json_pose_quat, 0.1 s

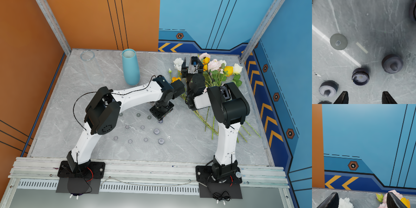R 521 -188 182, 99 0 17, -2 -99 11, 59. L 259 -44 51, 2 -2 -100, 72 -70 3, 41. Camera -139 -12 837, 51 0 -86, 3 -100 2
{"right": {"position": [0.521, -0.188, 0.182], "rotation": [0.042, 0.645, 0.036, 0.762], "gripper": 0.059}, "left": {"position": [0.259, -0.044, 0.051], "rotation": [0.012, 0.921, 0.389, 0.005], "gripper": 0.041}}

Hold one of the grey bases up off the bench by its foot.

{"right": {"position": [0.521, -0.187, 0.180], "rotation": [0.044, 0.647, 0.040, 0.760], "gripper": 0.060}, "left": {"position": [0.257, -0.040, 0.052], "rotation": [0.005, 0.921, 0.388, 0.004], "gripper": 0.042}}
